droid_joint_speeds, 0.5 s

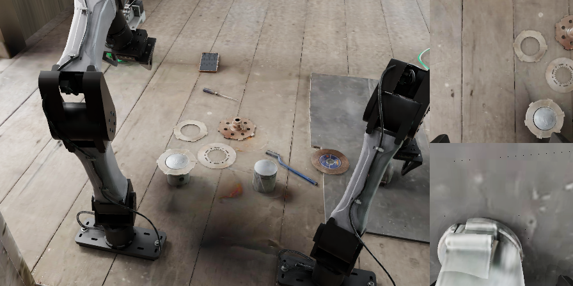R joints -23 119 87 -58 1 -25, 357 -376 23, -1 0 -100, 3 -100 0, 84. L joints 12 77 98 -83 6 11, 279 272 299, 46 0 -89, 0 -100 -1, 81. Camera -506 -101 787, 74 16 -66, 22 -98 0

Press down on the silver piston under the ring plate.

[-0.01, 0.00, 0.02, -0.01, 0.01, -0.01, 0.00, 0.00, 0.00, 0.00, 0.00, 0.00, 0.00, 0.13]
